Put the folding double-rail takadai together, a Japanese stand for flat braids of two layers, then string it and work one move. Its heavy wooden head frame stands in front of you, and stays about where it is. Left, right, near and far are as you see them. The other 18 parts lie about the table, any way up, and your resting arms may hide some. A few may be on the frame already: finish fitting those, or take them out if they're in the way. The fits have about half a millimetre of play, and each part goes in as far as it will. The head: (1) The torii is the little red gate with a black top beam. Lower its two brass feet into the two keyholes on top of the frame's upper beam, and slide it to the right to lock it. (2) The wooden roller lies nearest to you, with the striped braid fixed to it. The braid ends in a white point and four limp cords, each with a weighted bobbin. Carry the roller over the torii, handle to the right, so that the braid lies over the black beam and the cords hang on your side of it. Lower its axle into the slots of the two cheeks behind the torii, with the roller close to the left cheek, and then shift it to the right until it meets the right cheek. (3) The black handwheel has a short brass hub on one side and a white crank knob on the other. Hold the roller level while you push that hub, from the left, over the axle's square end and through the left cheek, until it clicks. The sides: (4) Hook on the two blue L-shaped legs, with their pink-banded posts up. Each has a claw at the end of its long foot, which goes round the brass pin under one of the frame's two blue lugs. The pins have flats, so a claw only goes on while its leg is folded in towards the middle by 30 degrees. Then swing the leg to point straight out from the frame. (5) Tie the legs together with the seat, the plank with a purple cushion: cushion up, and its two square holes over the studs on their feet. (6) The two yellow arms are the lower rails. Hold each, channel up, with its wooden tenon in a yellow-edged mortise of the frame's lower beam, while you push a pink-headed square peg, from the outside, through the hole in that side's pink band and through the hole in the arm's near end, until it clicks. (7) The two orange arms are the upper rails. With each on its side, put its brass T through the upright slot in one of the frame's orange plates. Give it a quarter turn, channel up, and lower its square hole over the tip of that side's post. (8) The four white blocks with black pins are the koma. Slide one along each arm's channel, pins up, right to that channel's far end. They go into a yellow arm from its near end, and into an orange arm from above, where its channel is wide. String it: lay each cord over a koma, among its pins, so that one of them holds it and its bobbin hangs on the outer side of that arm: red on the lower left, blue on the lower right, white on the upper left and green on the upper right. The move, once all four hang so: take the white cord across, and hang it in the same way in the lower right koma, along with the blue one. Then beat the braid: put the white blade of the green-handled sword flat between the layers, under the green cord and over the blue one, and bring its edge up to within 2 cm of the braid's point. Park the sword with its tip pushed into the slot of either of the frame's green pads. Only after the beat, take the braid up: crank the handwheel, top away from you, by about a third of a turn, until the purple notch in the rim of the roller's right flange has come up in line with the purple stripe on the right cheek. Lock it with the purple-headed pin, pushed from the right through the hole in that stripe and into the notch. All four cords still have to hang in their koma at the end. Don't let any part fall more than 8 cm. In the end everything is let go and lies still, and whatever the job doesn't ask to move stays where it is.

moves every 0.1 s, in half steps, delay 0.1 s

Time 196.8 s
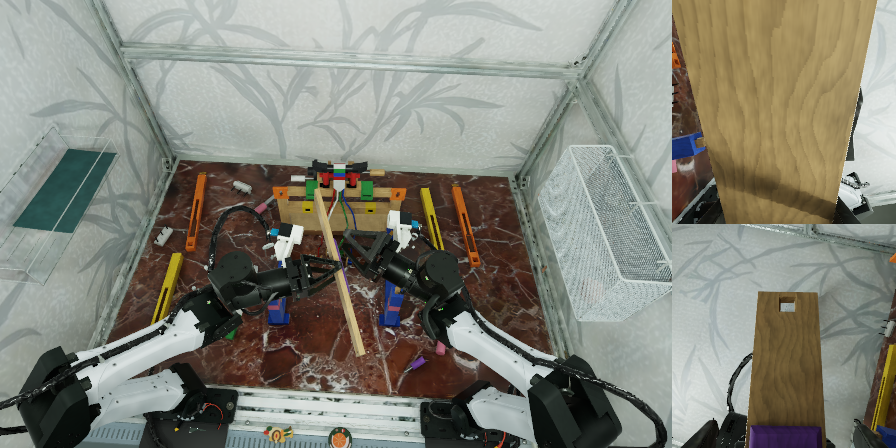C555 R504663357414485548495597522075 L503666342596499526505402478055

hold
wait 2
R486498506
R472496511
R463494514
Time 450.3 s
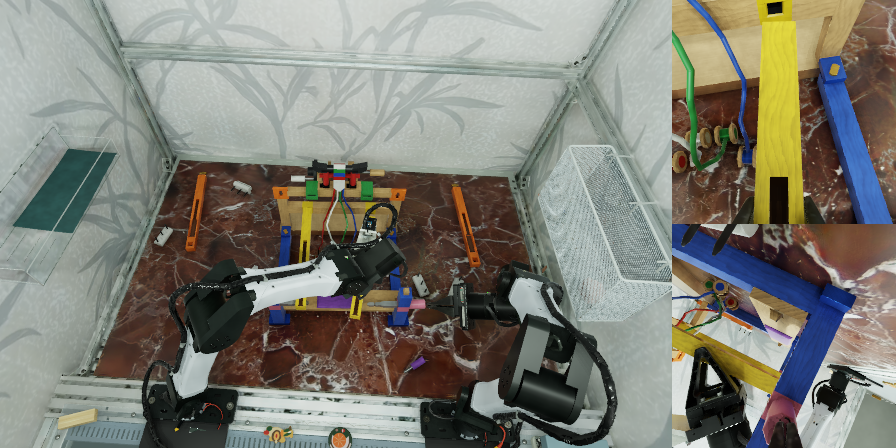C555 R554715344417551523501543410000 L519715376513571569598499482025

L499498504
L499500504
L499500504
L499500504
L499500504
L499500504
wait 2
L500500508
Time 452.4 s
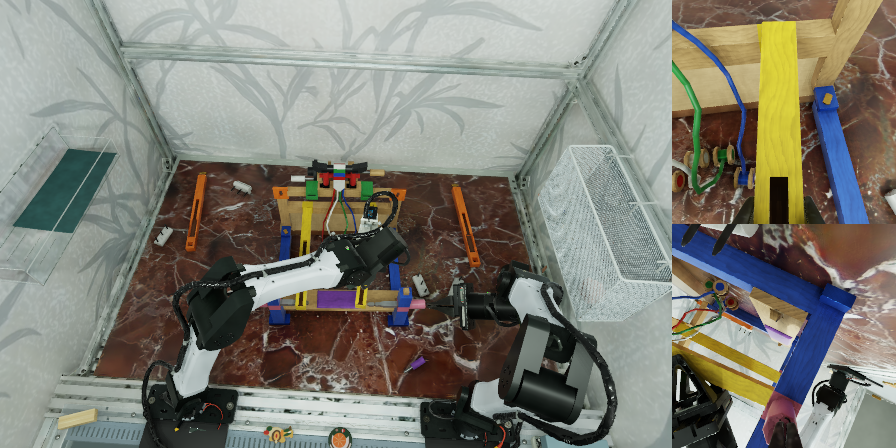C555 R554715344417551523501543410000 L521709382514568572599495485025

L496536504494500509490
L496536504494502509490
L497536503494502509490
L499536504496502507490
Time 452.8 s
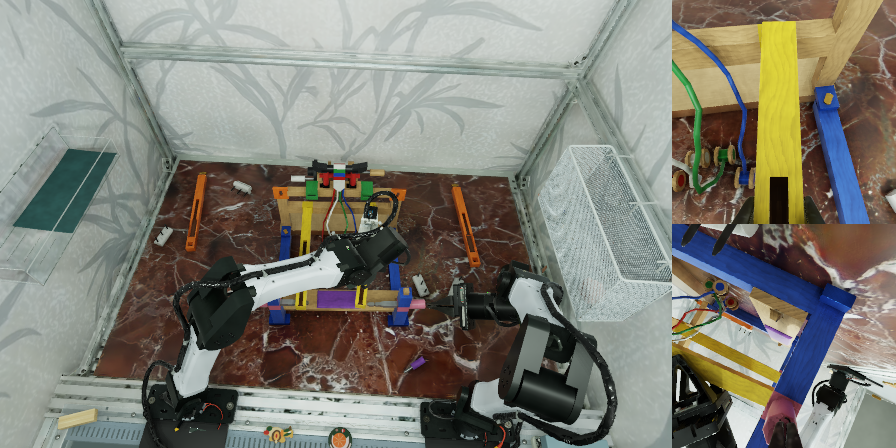C555 R554715344417551523501543410000 L520710382514568572599496485025

L499536504496502507490
L499536504496502507490
L499536504496502507490
L499536504496502507490
L499536504496502507490
L499534504496502507490
L499530501496502507490
L500500500500500500490
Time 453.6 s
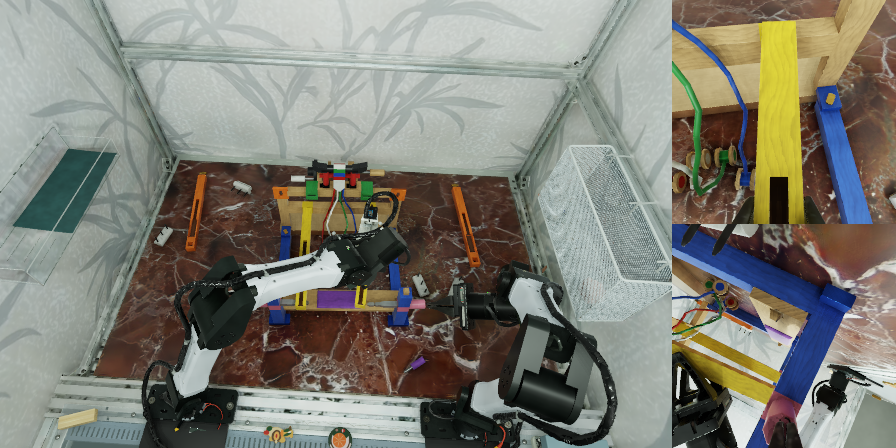C555 R554715344417551523501543410000 L520710382513568572599497485025

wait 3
L500502489
L498502479
L500502469
L496502462
L493508456499502501490
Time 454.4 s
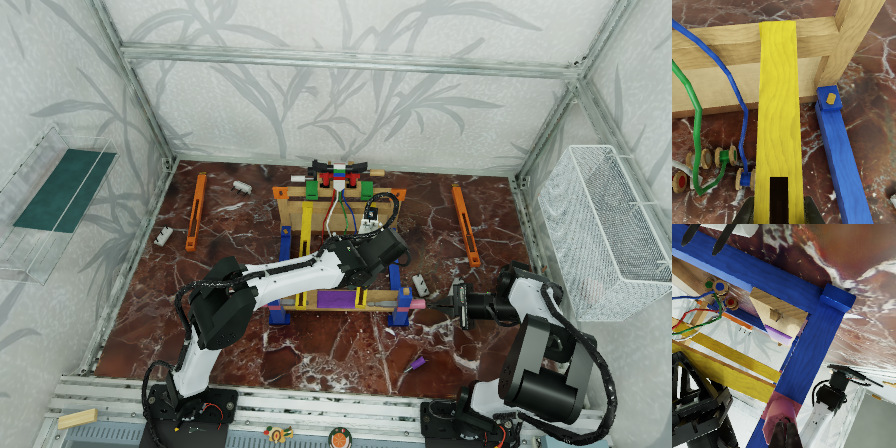C555 R554715344417551523501543410000 L520711381512567573599497486025

L488512452494506503490
L484514456493508501490
L487502465496508499490
L494488472497508494490
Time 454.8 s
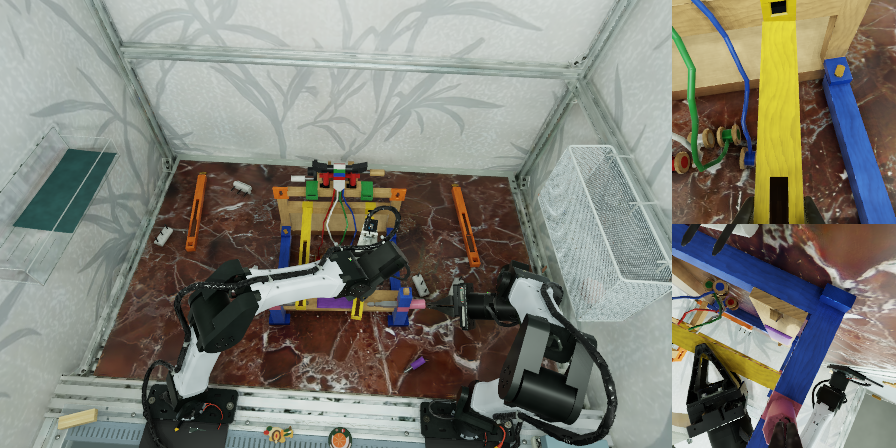C555 R554715344417551523501543410000 L518717377510570571599502484025

L506478486500506492490
L510478496500506492490
L508478497500506492490
L510478501500504494490
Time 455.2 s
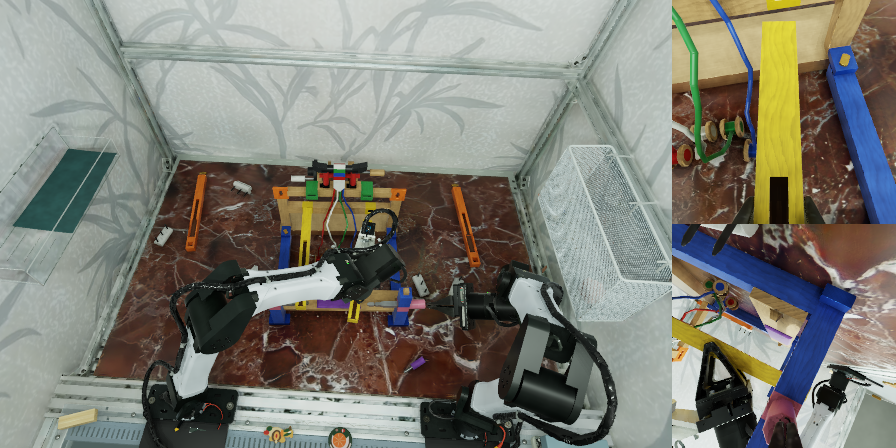C555 R554715344417551523501543410000 L517717375511571570598502483025

L509478506500502494490
L510478513501500493490
L509480511
L507486504
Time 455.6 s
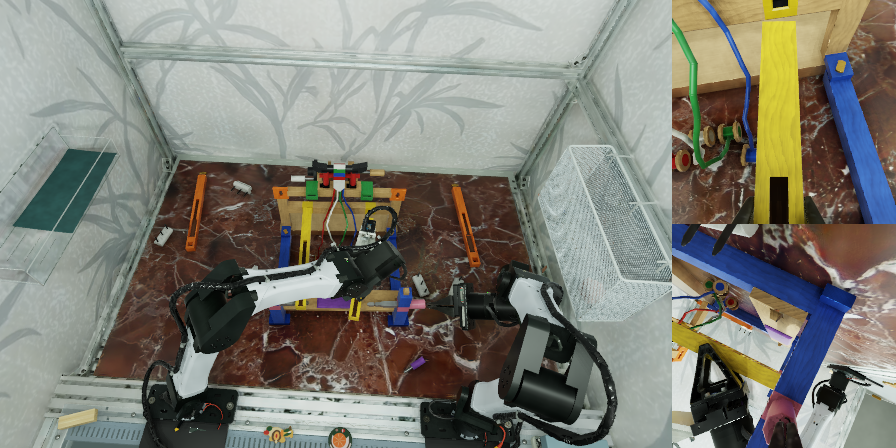C555 R554715344417551523501543410000 L518716377512570570599500484025

L508492497
L510492496
L510492496
L510492496
L510492496
L510492496
L507494496
L504496496
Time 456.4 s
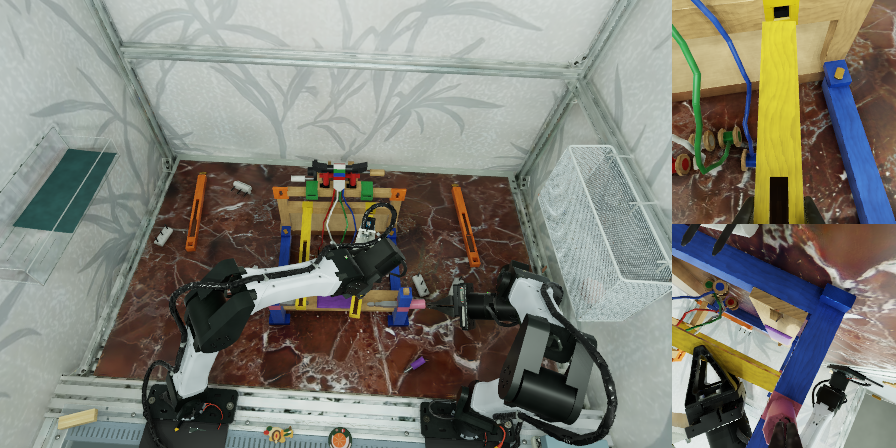C555 R554715344417551523501543410000 L518715378512570570599499483025

L503498497
L503498497
L503498497
L503498497
L501498499
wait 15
L500498497
L501498496
L501498496
L501498496
L501498496
L501498496
L500496497
hold
hold
hold
hold
hold
hold
hold
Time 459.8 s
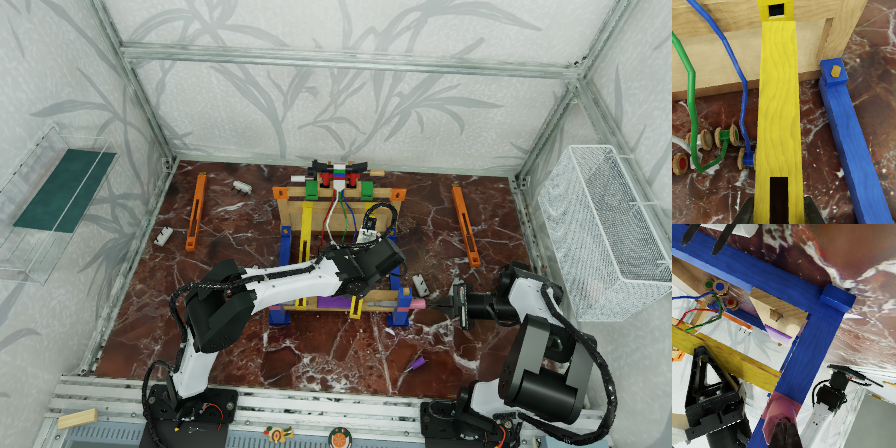C555 R554715344417551523501543410000 L519715377513570570598499483025

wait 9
L501498507
L501496513
L503498514
L501502516
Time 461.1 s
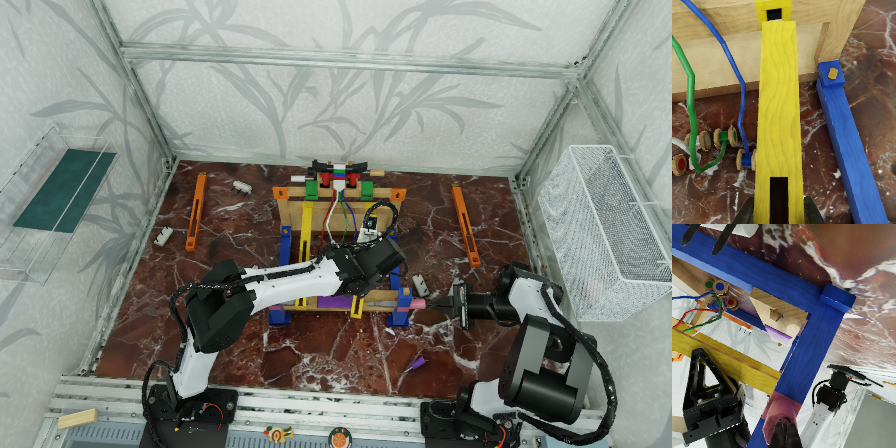C555 R554715344417551523501543410000 L520713377514570570598498483025

L500510517497498503490
L497514520
L497520523497498506490
L496532521496498507490
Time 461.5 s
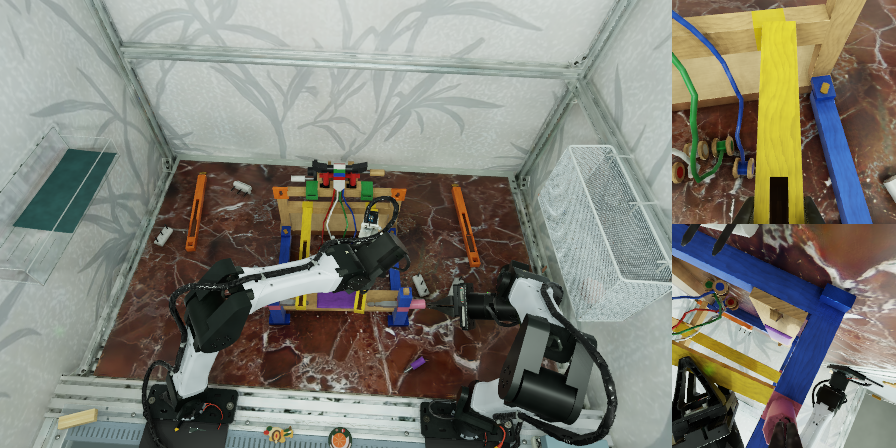C555 R554715344417551523501543410000 L521709380515568572599495484025

L497540520494498509490
L496542516494498509490
L494540511494500509490
L494540509494500509490
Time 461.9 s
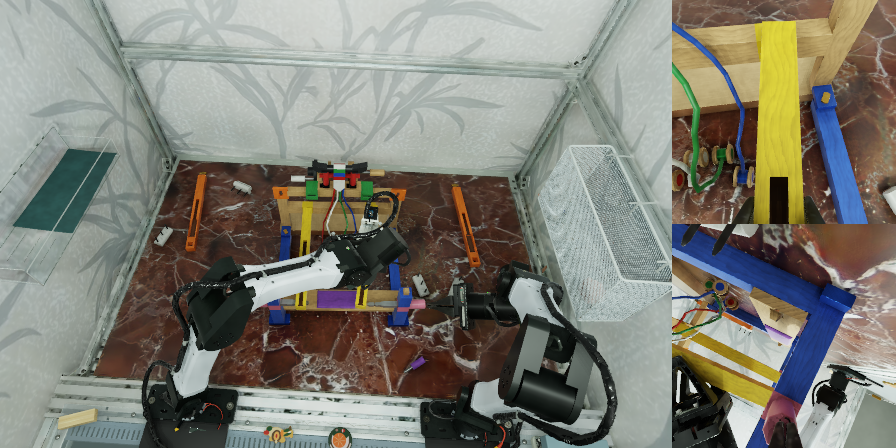C555 R554715344417551523501543410000 L521709381514568572599495485025

L496538507494500509490
L496538507494500509490
L496538507494500509490
L497540506494500509490
L496540507494500509490
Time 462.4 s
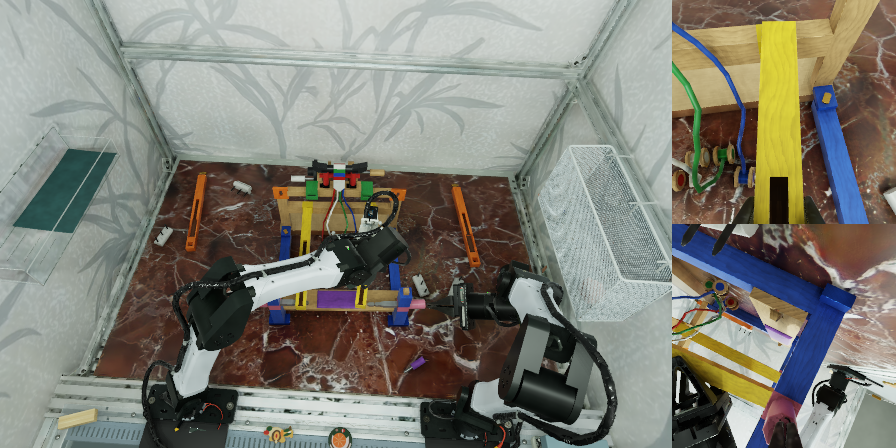C555 R554715344417551523501543410000 L521709381514568572599496485025

L497540506494500509490
L496540507496500507490
L496538507496500507490
L497538506496500507490
L497538506496500507490
L496538507496500507490
L496538507496500507490
L497538506496500507490
L497538506496500507490
L496538507496500507490
L497538506496500507490
L497538506496500507490
L497538506496500507490
L497540506496500507490
L496538507496500507490
L496534507496500507490
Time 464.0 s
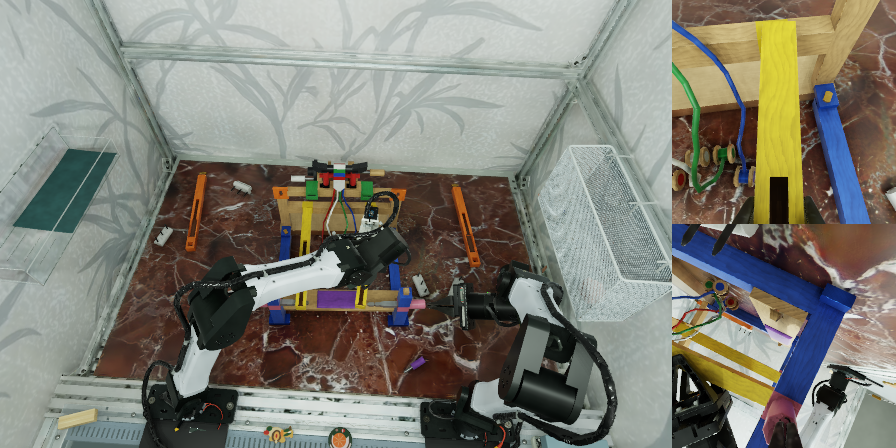C555 R554715344417551523501543410000 L521710381514568572599496485025

L496532504496502507490
L496532504496500507490
L497526494496500504490
L497522486
L497516475497500503490
L494510469
L490512462499502504490
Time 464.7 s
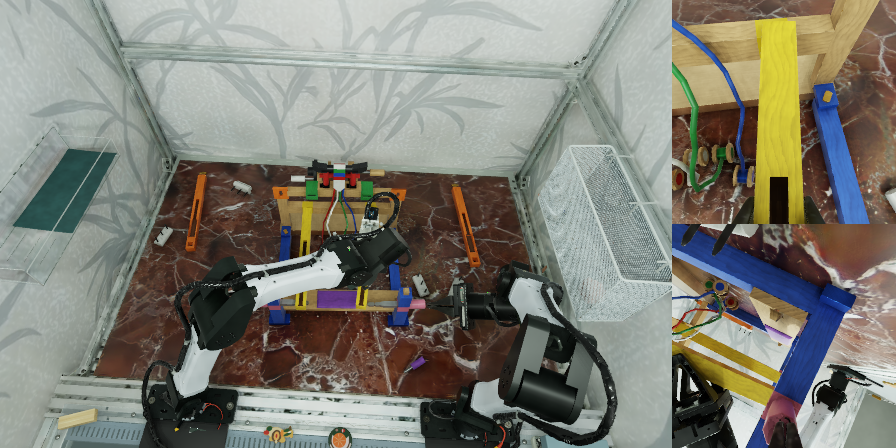C555 R554715344417551523501543409000 L521710380514569571599495485025

L484512462
L477514469499504504490
L477514477500504503490
L482512485
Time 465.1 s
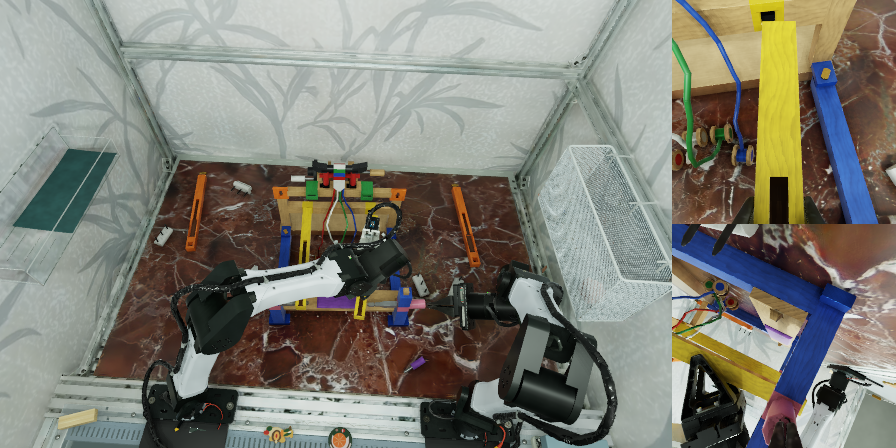C555 R554715344417551523501543410000 L519713375513571570599498483025

L489508497501504501490
L497504506
L499502507
L499504510
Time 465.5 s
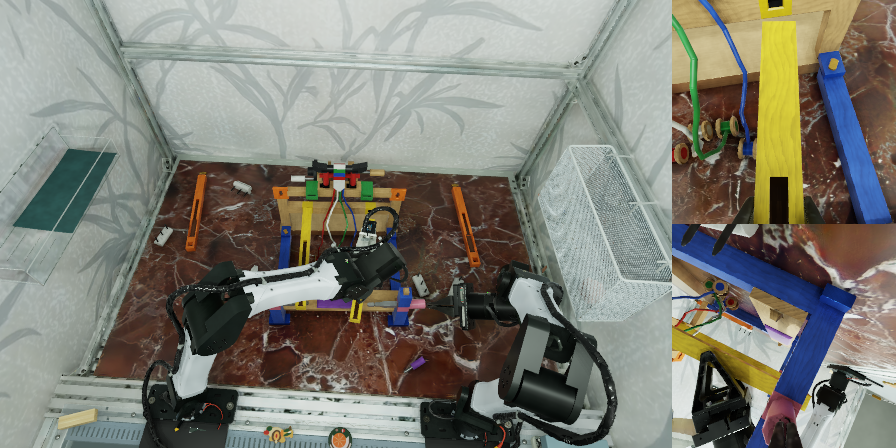C555 R554715344417551523501543410000 L519714374513570570598499483025

L499504513500502500490
L499506518
L500506517
L501506513
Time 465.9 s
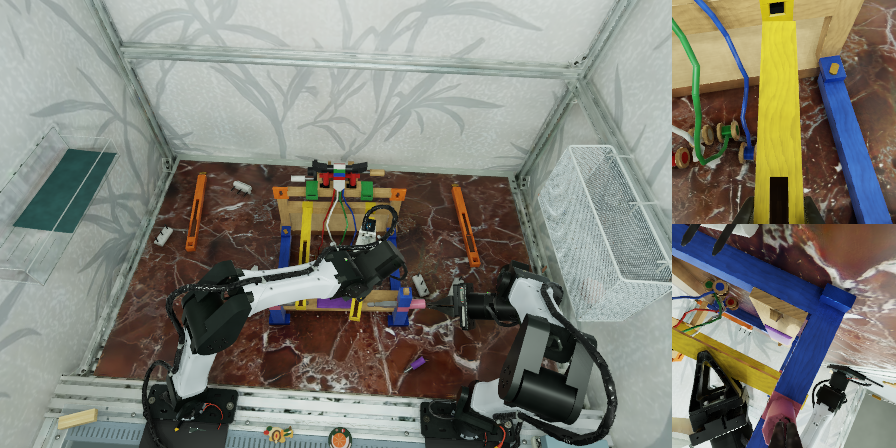C555 R554715344417551523501543410000 L518714376513570570599499483025

L506506508
L507508504
L507508504
L507508504
L506510506
L507510504
L504510504
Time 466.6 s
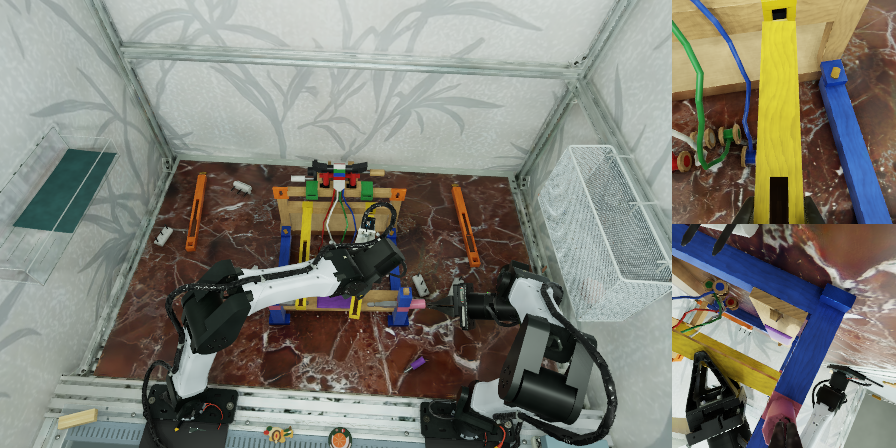C555 R554715344417551523501543409000 L518714376513570570598499483025

L504510504
L504508504
L504508504
L504508504
L504510504
L504508504
L504508504
L504508504
